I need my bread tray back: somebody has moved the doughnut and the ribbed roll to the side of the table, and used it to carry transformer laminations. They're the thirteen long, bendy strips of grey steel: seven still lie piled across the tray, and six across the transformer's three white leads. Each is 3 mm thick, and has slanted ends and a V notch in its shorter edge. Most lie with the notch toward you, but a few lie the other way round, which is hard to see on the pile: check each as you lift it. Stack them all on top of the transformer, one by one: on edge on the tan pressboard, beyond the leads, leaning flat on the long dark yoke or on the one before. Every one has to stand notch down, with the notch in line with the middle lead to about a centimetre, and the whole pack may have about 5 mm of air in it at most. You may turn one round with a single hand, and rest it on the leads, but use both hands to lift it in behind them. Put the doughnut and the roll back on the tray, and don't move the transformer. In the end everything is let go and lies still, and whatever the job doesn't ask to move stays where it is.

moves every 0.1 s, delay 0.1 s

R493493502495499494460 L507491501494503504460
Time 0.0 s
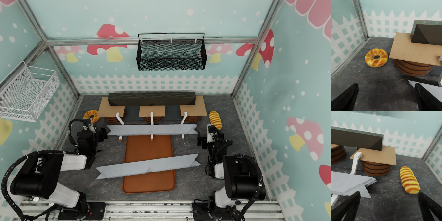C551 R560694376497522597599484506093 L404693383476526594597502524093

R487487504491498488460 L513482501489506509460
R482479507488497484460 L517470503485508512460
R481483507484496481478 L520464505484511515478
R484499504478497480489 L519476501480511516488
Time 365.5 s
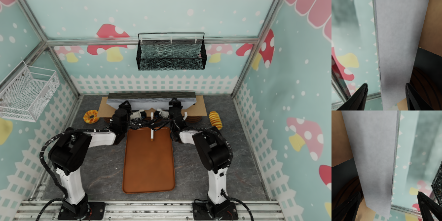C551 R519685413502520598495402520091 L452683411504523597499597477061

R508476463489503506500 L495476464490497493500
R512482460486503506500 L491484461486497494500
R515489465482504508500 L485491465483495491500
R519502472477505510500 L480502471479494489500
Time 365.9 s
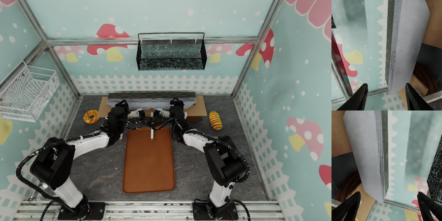C551 R520675404501526596501404526091 L452673402505529596505596471061

R522511481474506512500 L473512481479492485500
R524508486475507515500 L469511488481490482500
R527505488477508517500 L464510492486487479500
R526504487478508519500 L465508493489487477500
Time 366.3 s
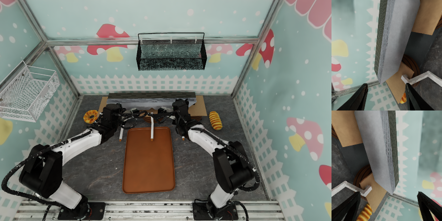C551 R527677400503549587515414549091 L442676398501548588522585453061

R524503487478509519500 L467506493492486476500
R524503487479509520500 L467503495494486476500
R524504488480510520500 L467501496496485476500
R524511488479511520500 L468501498498484477500
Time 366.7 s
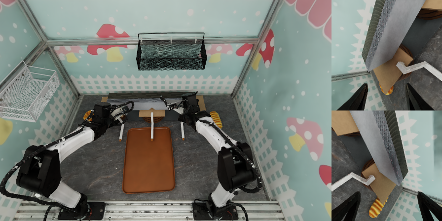C551 R535675400502562578532426558091 L431681398498556583544575450061

R524516489479511519500 L468501498499484477500
R523518490479512519500 L468502499499483477500
R524518490479513519500 L467505499499483477500
R524516490480514519500 L468508500498483478500
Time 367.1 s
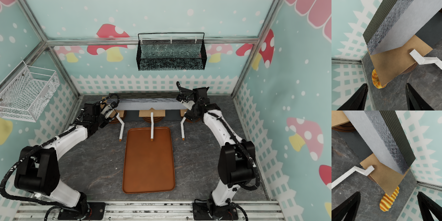C551 R544677399499574567552443564091 L418683399495559581566562459061

R524516491481515519500 L469511501498483478500
R525517491481515519500 L469514502497483479500
R525518491482516518500 L469516502496483479500
R525518492482517518500 L469515503496483479500
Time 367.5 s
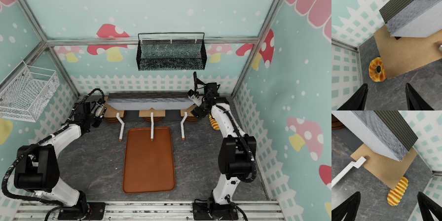C551 R554680400496583556571463560091 L405686400492562578584546472061

R525518492483518517500 L470514504496482479500
R525518493483518517500 L471515505495482480500
R525519494484519517500 L471516506495482480500
R526520494484520517500 L470518506495482480500
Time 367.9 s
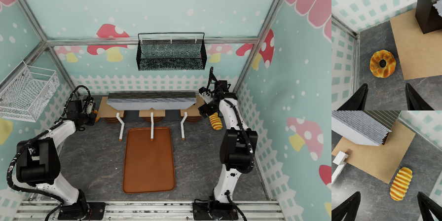C551 R565684402493589546585481549091 L393690403489566574595529488061

R526521495484521516500 L469519506494481481500
R525522495484521516500 L470520507494481481500
R523521495486520515500 L473519507494482482500
R519520493487518514500 L477517505495484484500
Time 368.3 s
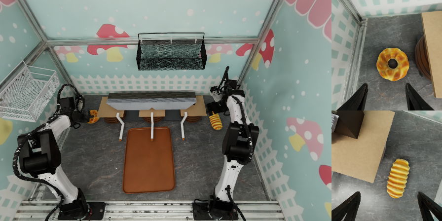C551 R576689405491592538595497530091 L380695407487571569599511507061

R514517493488515512500 L482516503495486486500
R505511492491510510500 L491511500496491491500
R501509492492508509500 L498507498497495494500
R500508491493507508500 L503505496497498496500
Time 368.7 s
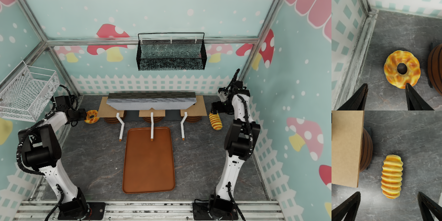C551 R583693407488594533599507515091 L373698409486574565598500520061

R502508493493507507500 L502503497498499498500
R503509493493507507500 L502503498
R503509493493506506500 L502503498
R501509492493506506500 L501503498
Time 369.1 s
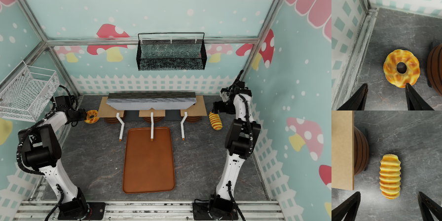C551 R585695407487594532599511509091 L373699409487575565598499521061

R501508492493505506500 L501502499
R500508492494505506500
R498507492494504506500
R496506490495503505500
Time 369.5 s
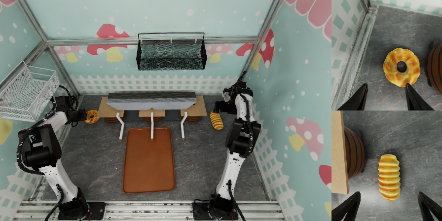C551 R588696408486594531599513503091 L374699408487576564598499521061

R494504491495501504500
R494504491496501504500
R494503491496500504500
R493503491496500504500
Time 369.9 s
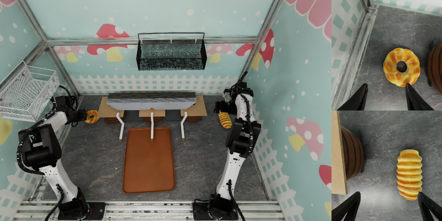C551 R588696408486594530599514502091 L374699408487576564598499521061

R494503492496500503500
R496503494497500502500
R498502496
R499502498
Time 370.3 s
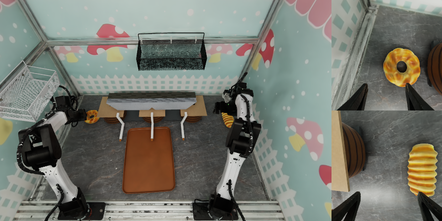C551 R587697406483595528599517501091 L374699408487576564598499521061

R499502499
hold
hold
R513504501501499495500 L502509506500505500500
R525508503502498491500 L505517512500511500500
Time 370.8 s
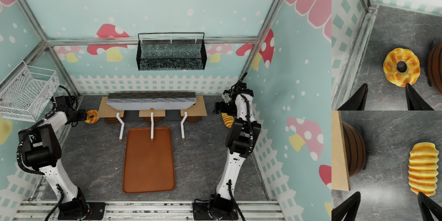C551 R587697406483595527598517501091 L374700408487576564598498521061

R537511504503498486500 L505524518500511500500
R543513505502497483500 L503524520501509500500
R534512504502497485500 L501513517503506501500
R530509506501496486500 L500507516504504501500
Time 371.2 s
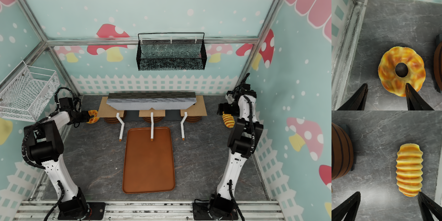C551 R595699406491595529600509502091 L375709412493579561599497514061

R527506506501496487500 L499503516505503501500
R526505507501497488500 L499504516504502501500
R526502507501497488500 L499506514503502501500
R522497508502498490500 L500504510502502501500
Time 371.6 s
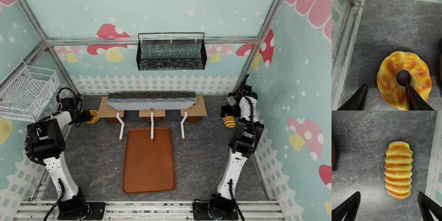C551 R601704406497596527600502505091 L374712416494578563599497513061

R516494508503498491500 L499502509503502501500
R512494506503498493500 L499503508503501501500
R509494505502499494500 L499505509502501501500
R508494505502499495500 L499506510
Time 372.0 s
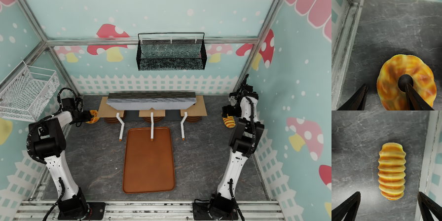C551 R604704407500596527600498506091 L374714417494577563599497513061

R508495505502499495500 L500506509
R508495505502499495500 L501505506
R507495505502500496500 L501502503
R505496504502500497500 L501501503
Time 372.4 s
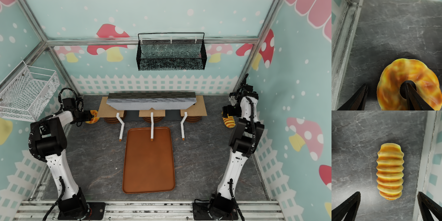C551 R605703407503596527600495507091 L373715419494577563599497513061

R503497503 L501500503
L501500503
L501500503
L501500502
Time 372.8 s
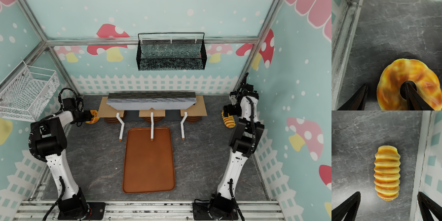C551 R606703408505596529600493507091 L373715419494577564599497513061

L501500502
hold
hold
hold
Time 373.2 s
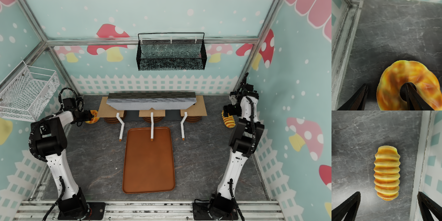C551 R606703408505596529600493507091 L373715420494576564599498513061

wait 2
R500509503 L501500499500501500495
R500518506 L501500499500501500495
R500526508 L501501499500500500493
R499531508 L500501499500500500493
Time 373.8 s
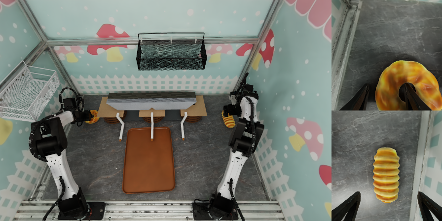C551 R606704409505595530600492507091 L374715420494576565599498512055

R498525505 L500501498500500500493
R497524504 L500501498500500500493
R496522503 L500501498500500500493
R496522503 L500502498499500500493
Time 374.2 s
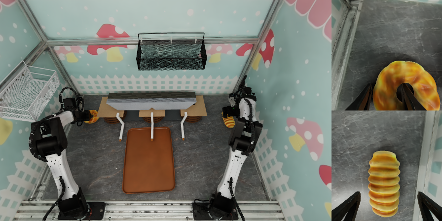C551 R607710412506595530599492506091 L374715421494576565599498511045

R495520501 L500501497499500500493
R495519500 L500501498499500500493
R495517500 L500501498499500500493
R496518499 L500501498499500500493
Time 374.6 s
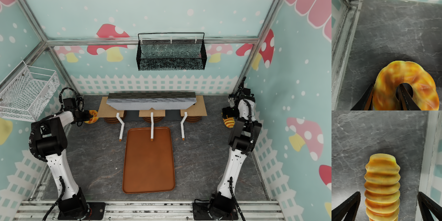C551 R608714413506595531599492506091 L374715420494576565599498511035

R495519499497500502500 L500501498499500499493
R495518499497500502500 L500501498499500499493
R495515499 L500501498499499499495
R495509500 L501500498499500499506
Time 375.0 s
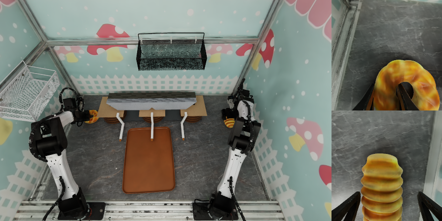C551 R608718413505596529600493507091 L374715420494576565599498511033

R495503501 L500500498
R496501501 L500500499
R496501501
R496501501
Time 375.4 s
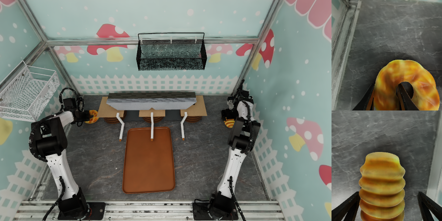C551 R608719413505596528600493507091 L374715420494576565599498511033

R496501501
R496501501
R497501501
R498501500
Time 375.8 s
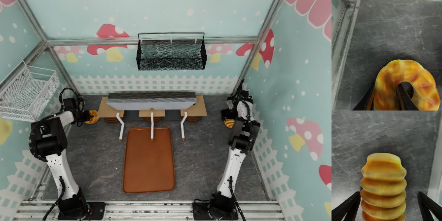C551 R607719413505596528600493507091 L374716420495577564599498511033

hold
hold
L499498501
L499498501
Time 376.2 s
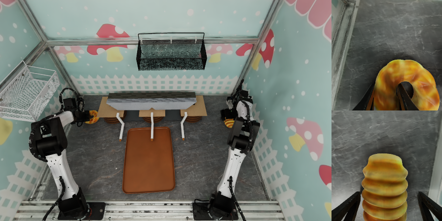C551 R607719413504596528600493507091 L374716420495577564599498511033

L500499502
L500499502
L499499502
L499499501
L499498502
L500499502
L499499502
L499499501
L499499501
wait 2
R500501499500500500495 L501486494
R500501499500500500495 L502473487
R500501499500500500493 L502461481
R500501499500500500493 L507458469501502501500
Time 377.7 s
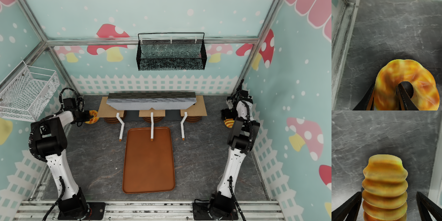C551 R607719414504596529600494507086 L375714419495577563599497511032

R500501498500500500493 L510461461502505501500
R500500499500500500493 L512471454501507501500
R500498499500501500493 L513480452500509500500
R500497500500501499493 L515484453500511500500
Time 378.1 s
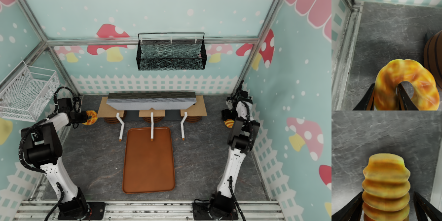C551 R607720413504596528600494507076 L378704408497576565600497507032

R501497500500501499493 L517485454500512500500
R501497500500500499493 L520486455500514501500
R501497500500500499493 L522488455501515501500
R501497500500500499493 L524490454500515501500
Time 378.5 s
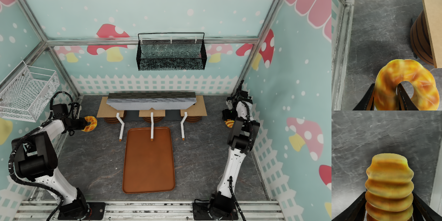C551 R607720413504596528600494506065 L383700395504576565600497497032

R501497500500500499493 L517494466500511500500
R501497500500500499493 L519495467500512500500
R500497500500500499493 L522498465500513500500
R500497500500500500493 L527500456499515500500
